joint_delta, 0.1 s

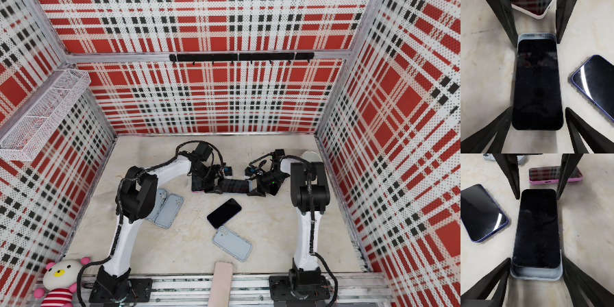R joints 2 127 82 -42 -50 -87, 401 -162 14, 1 76 -65, 100 0 1, 74. L joints -30 134 103 -40 30 59, 406 -31 28, -1 -59 -81, -100 7 -4, 80. Camera -119 -69 881, 64 -1 -77, -1 -100 0

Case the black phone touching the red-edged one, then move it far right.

R500500500500500500488 L499496492508500497499
